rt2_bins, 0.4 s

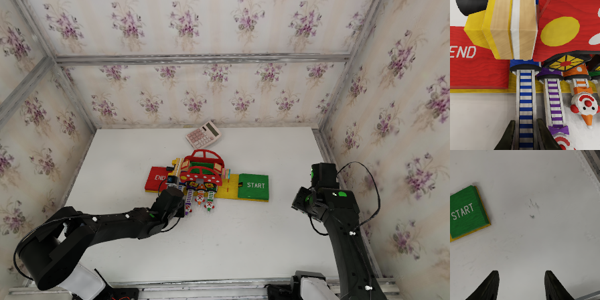R 237 -333 162, 42 -5 -91, -47 -87 -16, 50. L 326 112 46, 73 -11 -67, -12 -99 3, 22. Camera -126 -59 878, 65 -2 -76, -2 -100 1

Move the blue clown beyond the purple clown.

0 128 128 128 128 128 128 120 129 129 124 130 129 129 255
